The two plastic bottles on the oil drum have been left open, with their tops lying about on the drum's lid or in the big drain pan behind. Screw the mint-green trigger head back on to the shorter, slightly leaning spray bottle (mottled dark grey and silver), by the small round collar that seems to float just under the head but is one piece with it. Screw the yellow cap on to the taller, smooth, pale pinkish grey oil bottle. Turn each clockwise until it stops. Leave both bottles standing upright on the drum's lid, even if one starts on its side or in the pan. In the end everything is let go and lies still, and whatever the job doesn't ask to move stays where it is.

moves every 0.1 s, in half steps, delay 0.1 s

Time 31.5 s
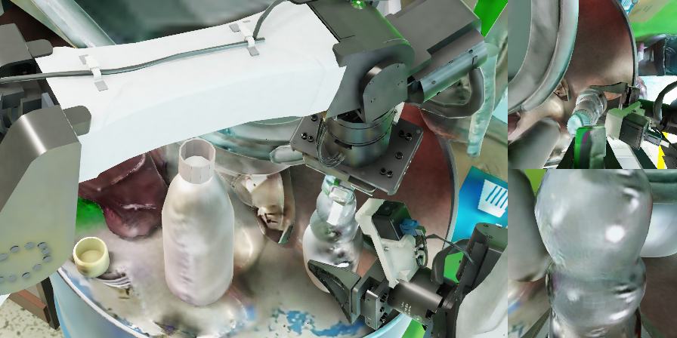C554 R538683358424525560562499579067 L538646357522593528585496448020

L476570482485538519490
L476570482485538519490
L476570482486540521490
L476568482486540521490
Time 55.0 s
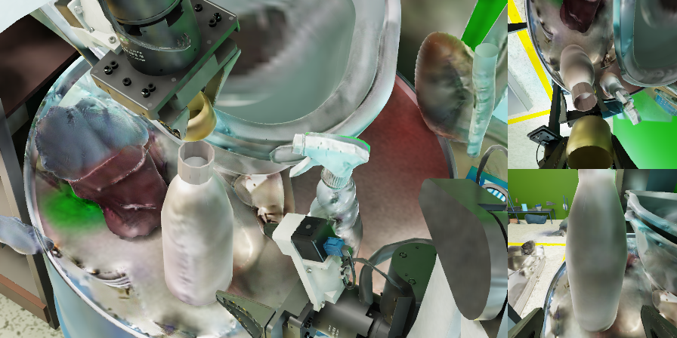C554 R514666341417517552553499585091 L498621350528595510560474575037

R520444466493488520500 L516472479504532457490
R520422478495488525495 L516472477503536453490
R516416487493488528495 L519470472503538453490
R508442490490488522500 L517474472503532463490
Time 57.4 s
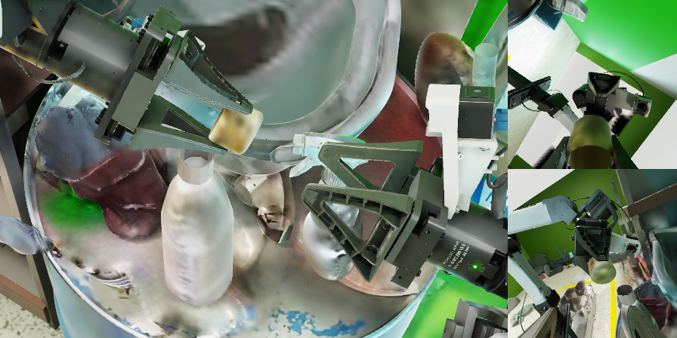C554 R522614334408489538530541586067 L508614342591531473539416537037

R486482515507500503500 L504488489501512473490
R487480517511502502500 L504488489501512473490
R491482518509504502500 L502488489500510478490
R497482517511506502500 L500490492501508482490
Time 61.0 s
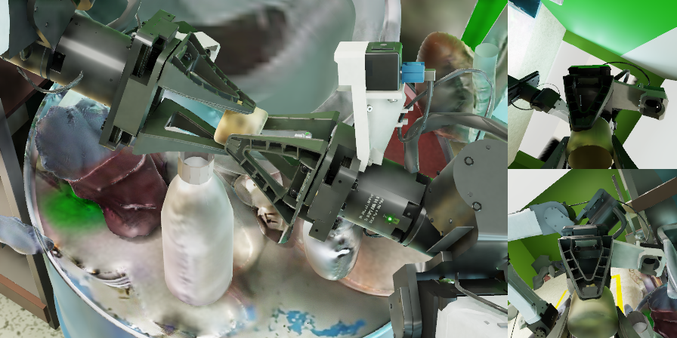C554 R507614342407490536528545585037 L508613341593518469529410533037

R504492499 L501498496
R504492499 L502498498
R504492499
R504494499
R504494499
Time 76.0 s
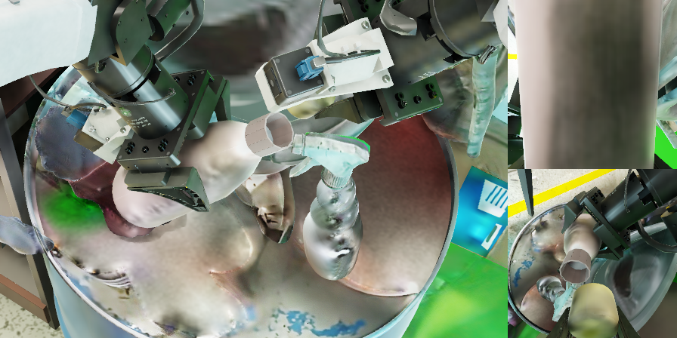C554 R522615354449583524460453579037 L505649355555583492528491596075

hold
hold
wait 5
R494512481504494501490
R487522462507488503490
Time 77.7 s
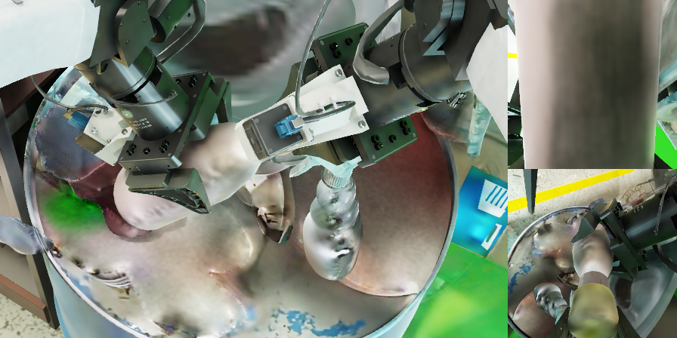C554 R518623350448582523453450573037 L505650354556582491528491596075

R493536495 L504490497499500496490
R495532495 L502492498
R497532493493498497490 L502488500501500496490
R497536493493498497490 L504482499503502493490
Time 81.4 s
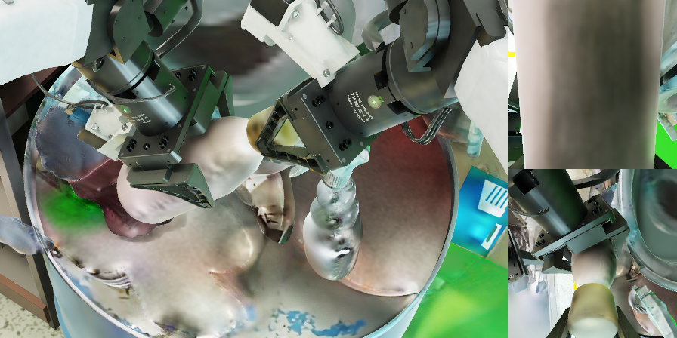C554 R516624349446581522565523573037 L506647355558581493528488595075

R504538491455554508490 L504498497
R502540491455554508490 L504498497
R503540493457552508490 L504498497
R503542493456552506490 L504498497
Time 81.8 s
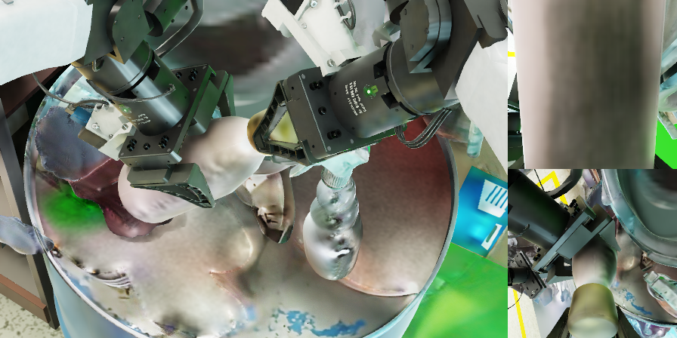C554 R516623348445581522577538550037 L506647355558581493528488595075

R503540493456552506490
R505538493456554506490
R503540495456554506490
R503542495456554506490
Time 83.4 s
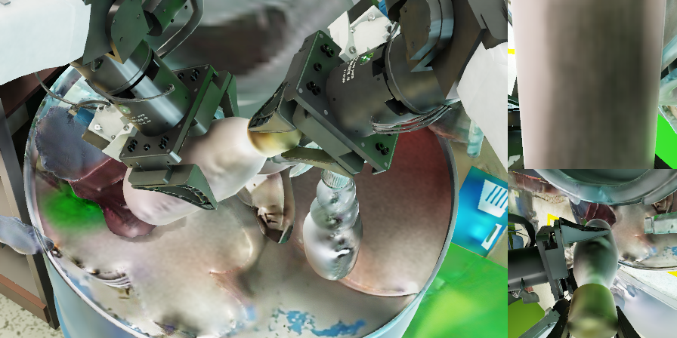C554 R515621347445580523578559478037 L507646353561579491530488594075

R500508502 L495510507497494505490
R500508502 L495510507497494505490
R500508500 L495510507497494505490
R504502499 L495510507497494505490
R509496496 L495510507497494505490
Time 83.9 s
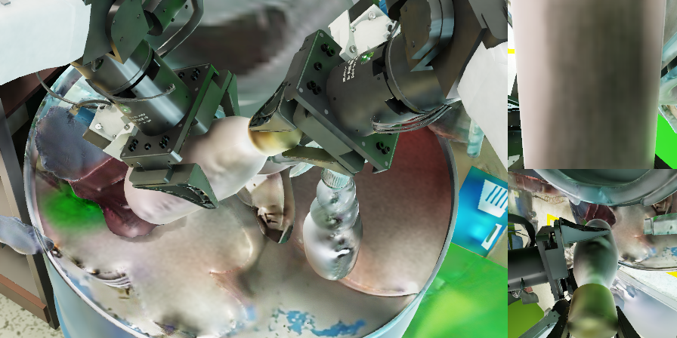C554 R515621347445581523578559478037 L507645353561579491530487594075

R509494496489512506490 L495510507497494505490
R506492499483522509490 L492512510499494506490
R502494502478532512490 L488514514501494508490
R500494502471544518490 L486514515501494508490
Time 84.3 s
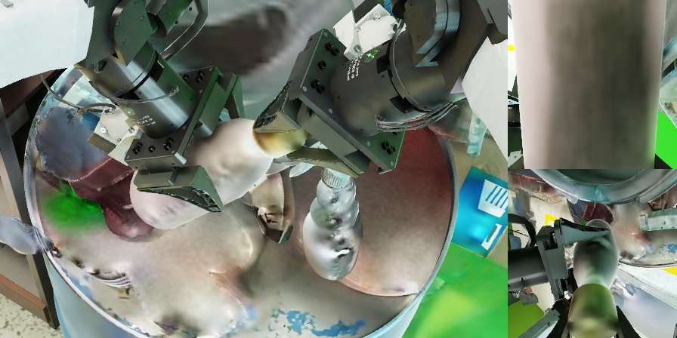C554 R516620346447582522578558476037 L508645352562577489531489594075

R500500500500500500490 L486514515502494510490
R500500500500500500490 L488514512502496510490
L488514512504496509490
L488518510501496508490
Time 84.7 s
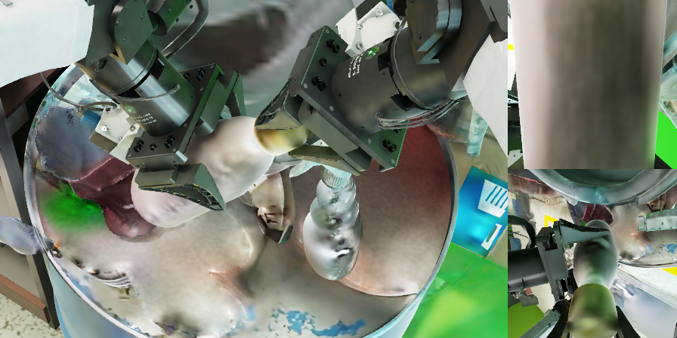C554 R516619346447582523578557476037 L508644352562577490530488595075

L487518508500496508490
L489518508500496508490
R498492511503504504522 L486522503502502510490
R494482522509504506522 L484528499504506511490
R496482521509504506527 L486526499504508509490
R499486516511502502509 L491524494503512507490
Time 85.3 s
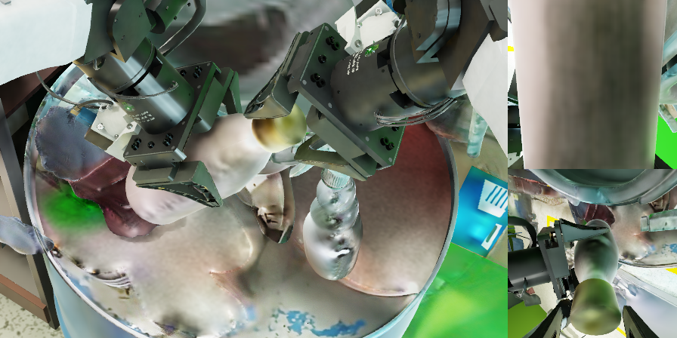C554 R515619347445580524576560476062 L507645354560579492528488595075

R502490512508500499500 L496520489503512506490
R502490512508500499500 L496520489503512504490
R504490511508500499500 L496520489503512504490
R504492511508500499500 L497520486501514504490
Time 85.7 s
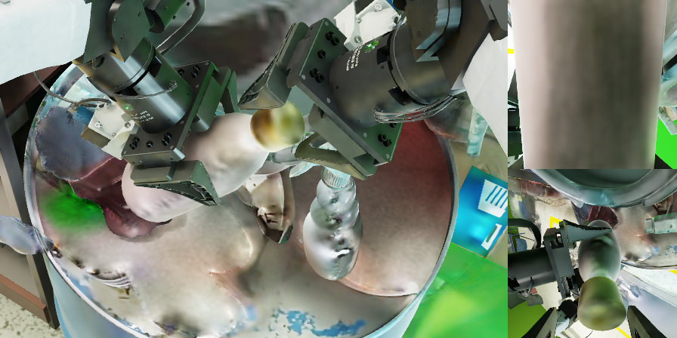C554 R515618347445580524576560476066 L507645354560580493528488595075

R505486507508498499500 L497518486501512504490
R508480500508494499500 L498518488501510504490
R521464494506494499500 L486530482494508499490
R533452490506496499500 L476544478489504494490
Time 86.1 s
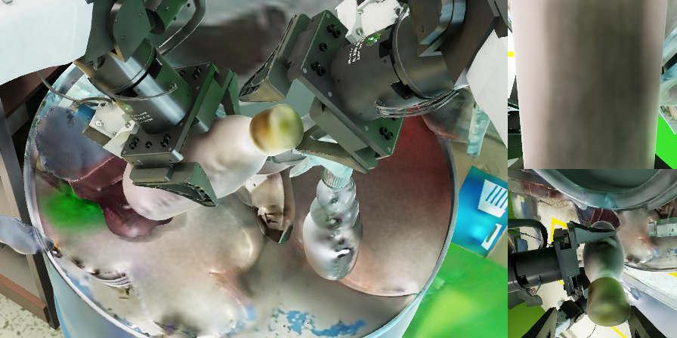C554 R515616347445579525576560477066 L507646354560580492532486594075

R533454492506498501500 L478548471480502479490
R527468493502498500500 L489536472477500464490
R519484494498500498500 L500528467473500452490
R512492500 L505528460466500449490
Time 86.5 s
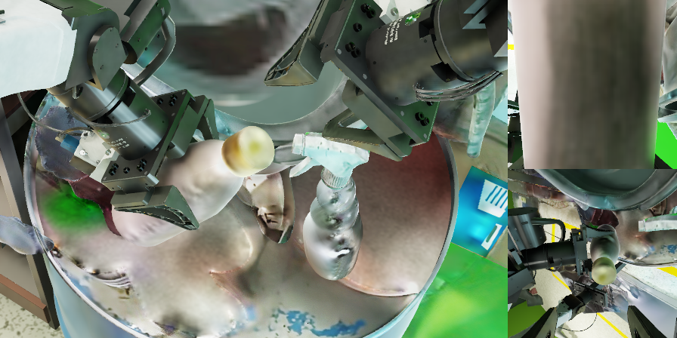C554 R519609346444579526576561477066 L502656352568573487529490595075

R510498500 L506516464470500461490
R509500504498502500500 L506512464472500458490
R507498507 L504506467475500454490
R505500507 L502504469476500460490
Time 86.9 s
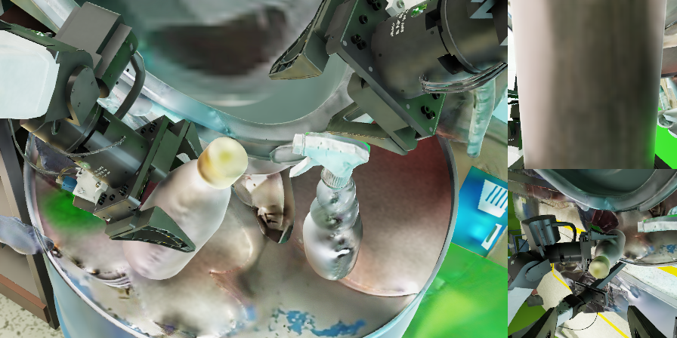C554 R520608347444579526576561477066 L502660349580558482526494596075

R503500507498502502500 L506504468471500457490
R502502510 L512498475475500452490
R501502508 L510494476474500458490
R502502510500504500500 L510488476474500468490
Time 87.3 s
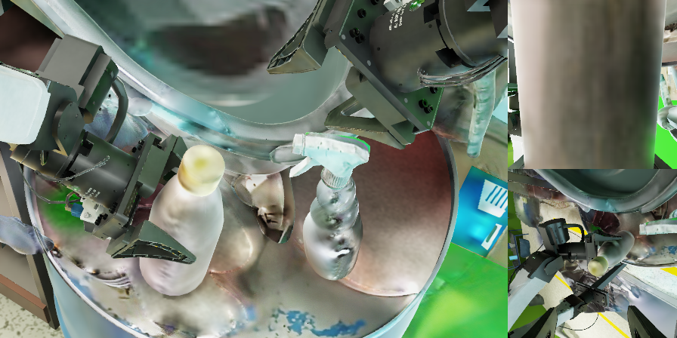C554 R519608348444579526575562477066 L503664348588543480525495597075

R502500510 L513482483479502475490
R502500510 L512484488482502481490
R502502510 L510492486483502485490
R500502512500504500500 L508494486485502486490
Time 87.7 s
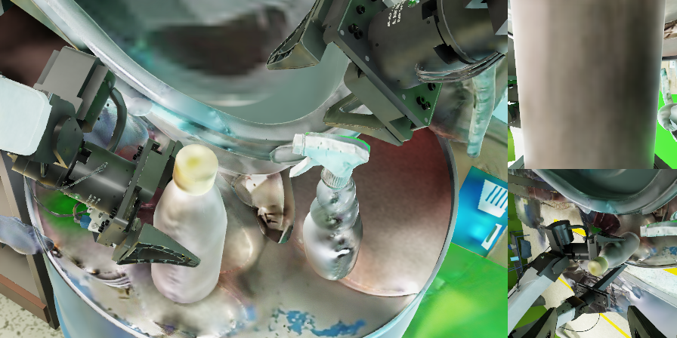C554 R519608349444578527575562476066 L504664348591537479524495597075

R500502510 L505494483484502489490
R501502506 L502492479484502489490
R501500504 L502490479484502489490
L502492479484502489490
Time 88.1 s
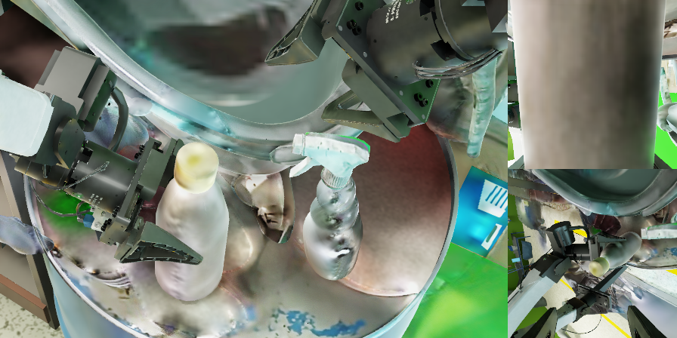C554 R519608350444578527574562475066 L504664349591536479524495597075

L502490479486502490490
L502490479486504490490
L503490483488502490490
L502492489491502494490
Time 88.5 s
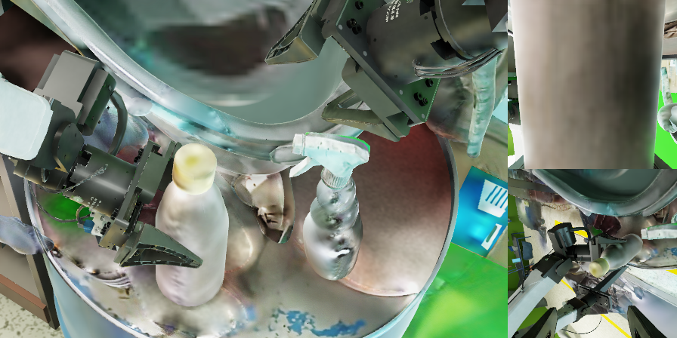C554 R519608350444578527574562475066 L504664347592533478524498597075

L500494492493502495490
L502496498
hold
hold
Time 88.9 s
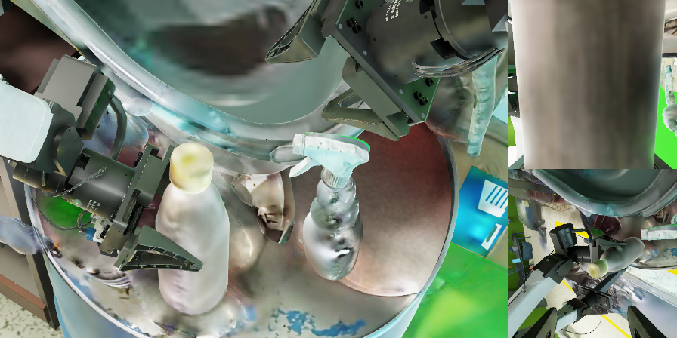C554 R519608350444578527574562475066 L505663346592530476525501597075

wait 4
L501498504
L501498504
L501498504
L501498504
L501498504
L501498504
hold
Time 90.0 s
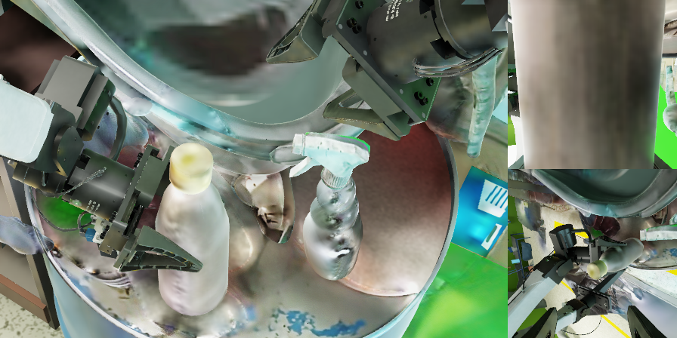C554 R519608350444578528574562475066 L505663346592530476525501597075

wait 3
L500508500
L500516500
L500520500
L500520500
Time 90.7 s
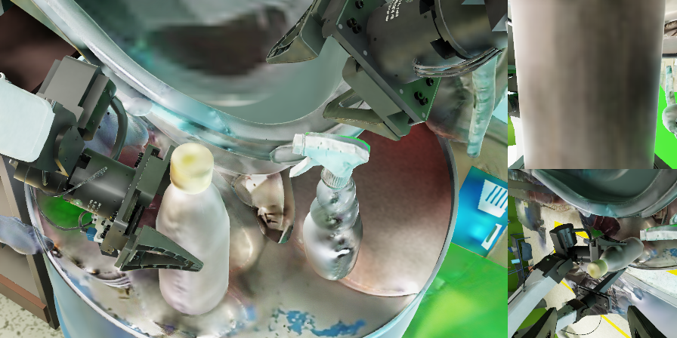C554 R519608350444578528574562475066 L505664347592530476525501597075

L495528497501498506490
L491538494498496513490
L490538492496496513518
L490538492496496513518
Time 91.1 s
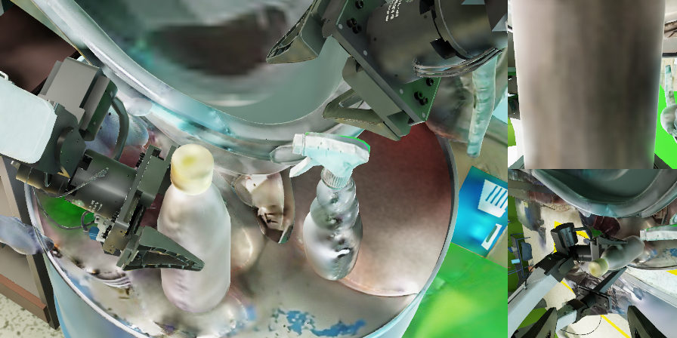C554 R519608350444578528574562475066 L505665347593530476525499597076

L490538492496496513515
L490536490496496513500
L492536489496496513500
L490536490496496513500
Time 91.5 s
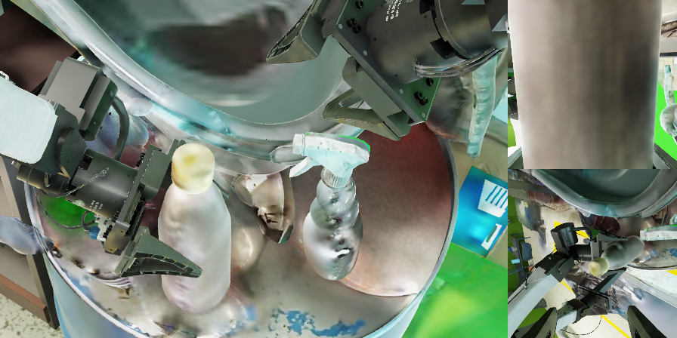C554 R519608350444578528574562475066 L505665348593529477525498597091

L487526496498498513500
L488512510503500507500
L470494516509502504500
L452482527512504500500
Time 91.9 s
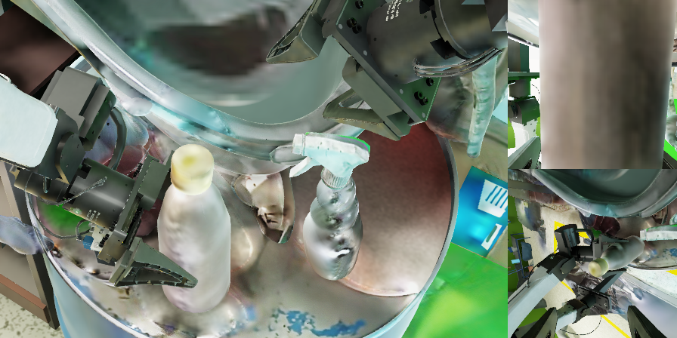C554 R519608350444578528574562475066 L503667346591533475525505597091

L433480531518506501500
L425484532529510501500
L447490530536510499500
L450490528539508501500
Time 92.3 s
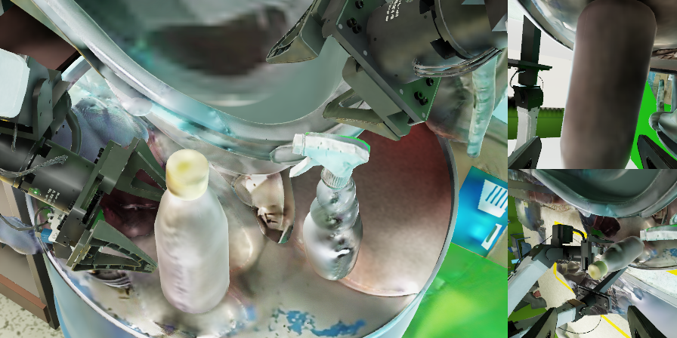C554 R519608350444578528574562475066 L491664348590534474524509597091

L451484519529504505500
L447482520524500508500
L453482521524500508500
L461480518524500508500
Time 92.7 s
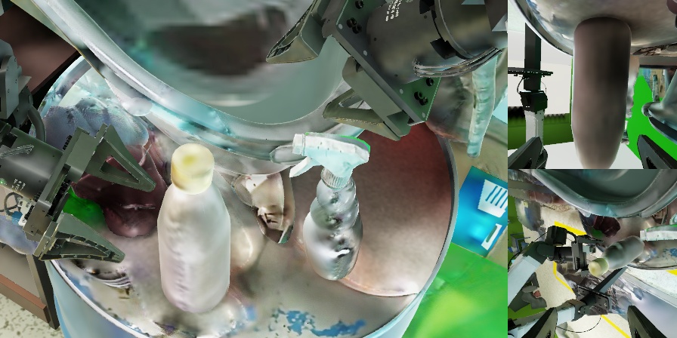C554 R519608350444578528574562475066 L484663350590537477523505597091

L472480515522502506500
L474478515517496505500
L476478515513492506500
L476478513511486506500
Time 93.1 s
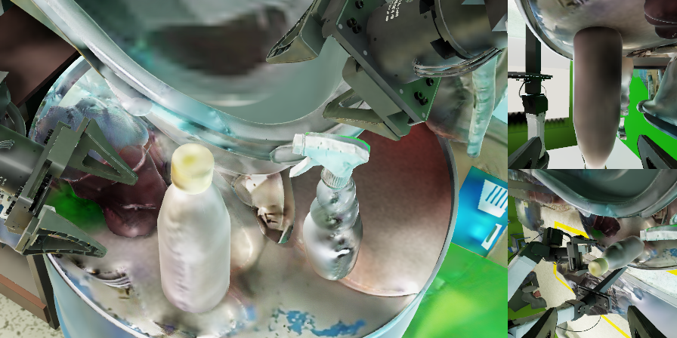C554 R519608350444578528574562475066 L480662351590540481521501598091

L479482508507486507500
L478486502501484506500
L478488500499484506500
L484490499499486506500
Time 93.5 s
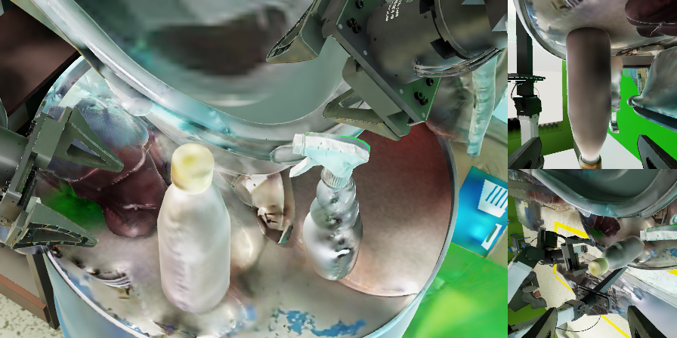C554 R519608350444578528574562475066 L477661353590541488513499599091

L489490498501492504500
L493492497
L493494497
L496494499
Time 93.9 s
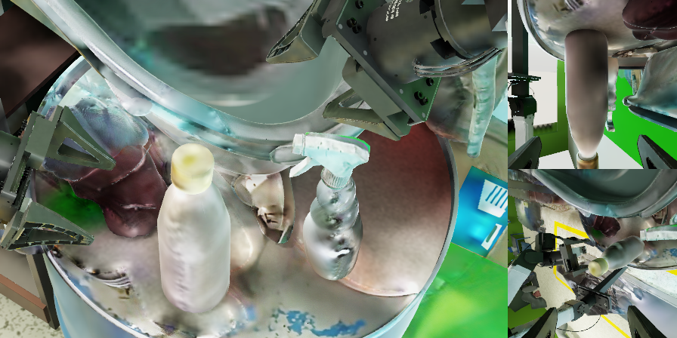C554 R519608350444578528574562475066 L476660353590542490511499599091

L496494499
L496494499
L496496499
hold
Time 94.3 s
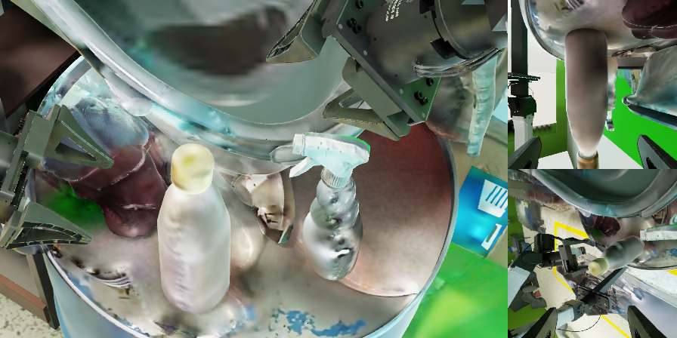C554 R519608350444578528574562475066 L476659353590543492510499600091

hold
hold
hold
hold
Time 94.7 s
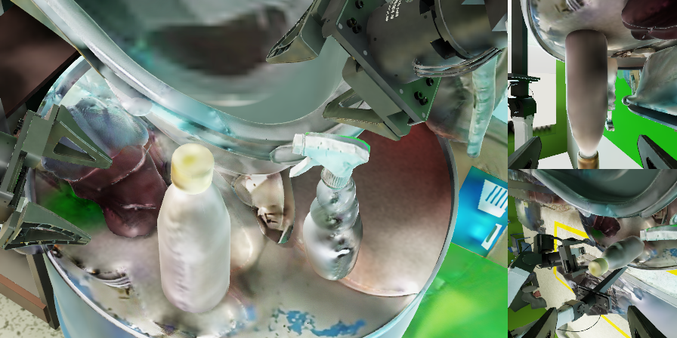C554 R519608350444578528574562475066 L476660353590543492510499600091

hold
hold
hold
hold
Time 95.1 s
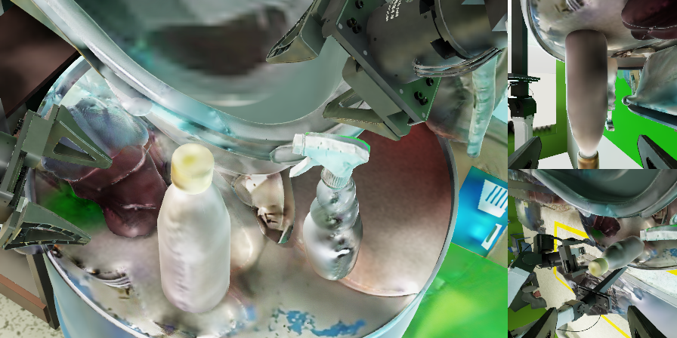C554 R519608350444578528574562475066 L476659353590543492510499600091

hold
hold
hold
hold
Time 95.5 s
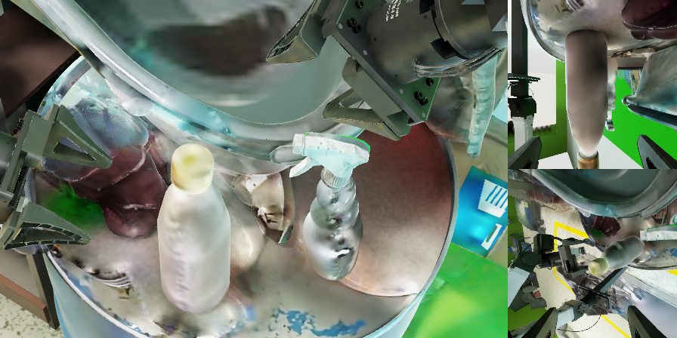C554 R519608350444578528574562475066 L476659353590543492510499600091

hold
hold
hold
hold
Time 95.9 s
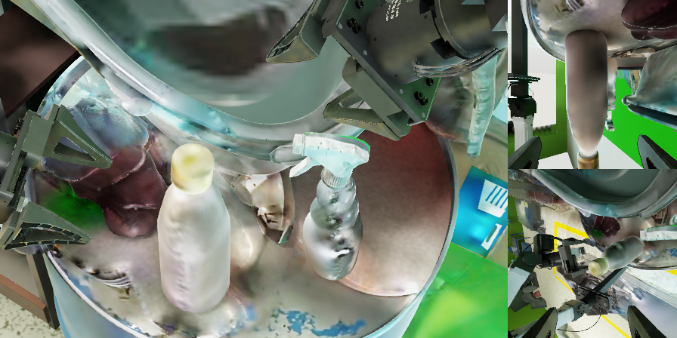C554 R519608350444578528574562475066 L476659353590543492510499600091

done
